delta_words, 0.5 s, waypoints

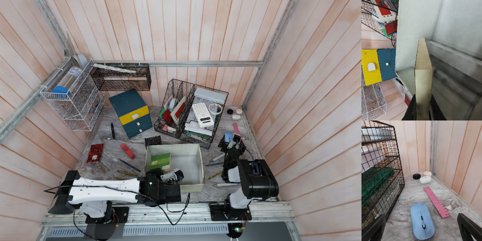R 307 764 483, 33 10 94, 94 5 -34, 97. L -105 704 265, -4 64 77, 22 76 -62, 16. Camera 886, 0 77 63, 100 0 0

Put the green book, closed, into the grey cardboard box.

R right 0 L left 13 down 20 away 12 tipright 2 close 16
